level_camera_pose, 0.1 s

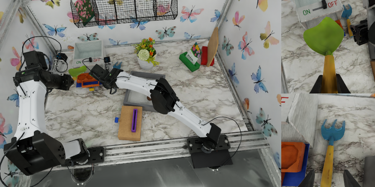R -184 776 578, -8 68 73, 99 -3 14, 49. L -345 621 434, 13 83 54, 98 -1 -22, 23. Camera 860, -2 86 51, 100 3 0
R454694394492568573599497514049 L414655359513583554598499478023

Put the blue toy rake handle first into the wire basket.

R452698399487566574599501516050 L414655359513583554598499478000
